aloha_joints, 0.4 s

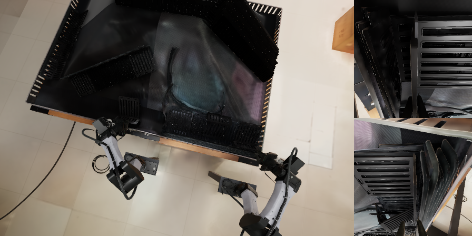R joints -28 63 49 -60 -34 64, 233 -326 163, 48 38 -79, -86 4 -50, 12. L joints 52 74 42 -40 37 -46, 233 446 108, 63 -16 -76, 78 10 62, 4. Camera 116 105 1134, 20 5 -98, 24 -97 0
[0.913, 1.284, 0.732, -0.700, 0.645, -0.807, 0.04, -0.490, 1.093, 0.860, -1.048, -0.587, 1.109, 0.13]

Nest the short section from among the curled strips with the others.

[0.917, 1.301, 0.707, -0.686, 0.641, -0.810, 0.00, -0.490, 1.093, 0.860, -1.048, -0.587, 1.109, 0.13]
